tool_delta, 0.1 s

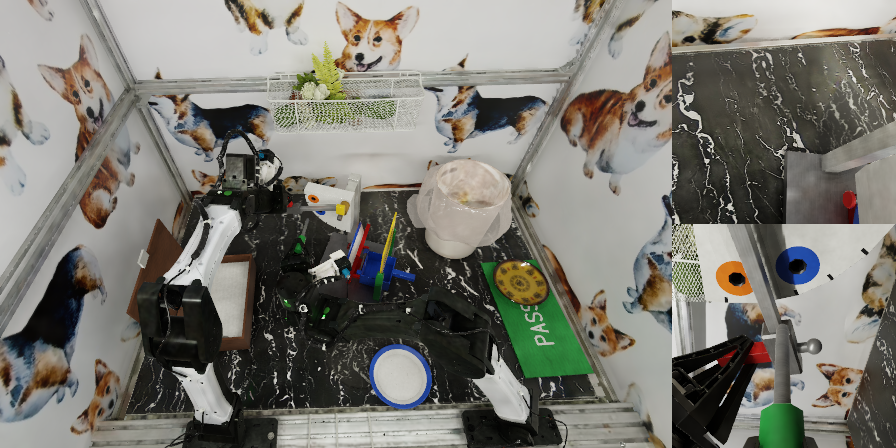R -96 669 483, -8 5 100, 13 99 -4, 18. L -136 640 612, 43 63 65, 90 -33 -28, 15. Camera 894, -1 77 63, 100 1 0

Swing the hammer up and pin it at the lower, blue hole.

R500506506499505500482 L506503491505502505485
